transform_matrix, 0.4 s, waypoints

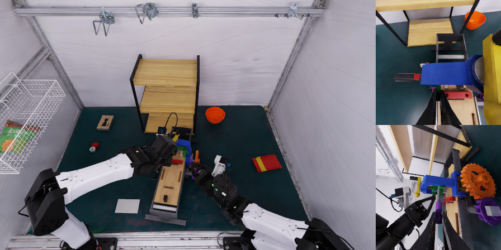R 255 -90 170, 80 58 -16, -2 -25 -97, 13. L 326 33 162, 70 -11 -71, -17 -99 -1, 8. Camera -139 -67 873, 66 0 -75, -1 -100 0
right matrix: 0.602 -0.018 0.798 0.255 -0.777 -0.247 0.580 -0.090 0.187 -0.969 -0.162 0.170; gripper: 0.013
left matrix: 0.695 -0.167 0.699 0.326 -0.126 -0.986 -0.110 0.033 0.707 -0.012 -0.707 0.162; gripper: 0.008

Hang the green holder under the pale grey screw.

right gripper: 0.000
left matrix: 0.686 -0.158 0.710 0.327 -0.101 -0.987 -0.123 0.032 0.721 0.012 -0.693 0.174; gripper: 0.000
